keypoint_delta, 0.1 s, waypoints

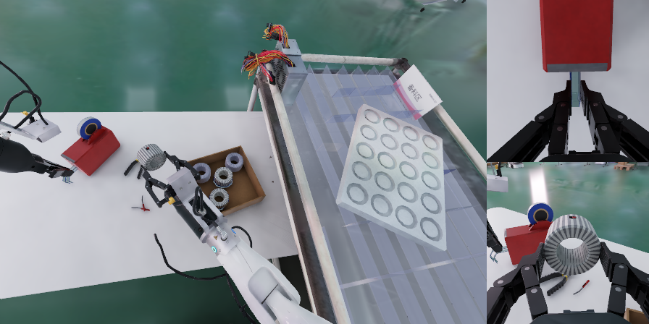R -153 522 266, -68 13 73, 73 1 68, 62. L -439 660 279, 12 96 23, 89 0 -46, 10. Camera 717, 14 87 47, 99 -15 0

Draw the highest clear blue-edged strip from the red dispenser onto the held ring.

R499501500513500511489500488 L488501481496501501504501496
